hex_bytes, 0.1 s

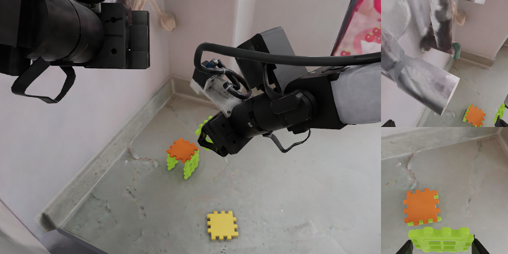R 33 375 366, -50 73 46, 67 -1 75, 54. L -118 180 346, 4 55 84, 100 1 -6, 92. Camera 494, -2 70 71, 100 2 0

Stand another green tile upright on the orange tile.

8647D785B82F8D97DB778800800800800800800000
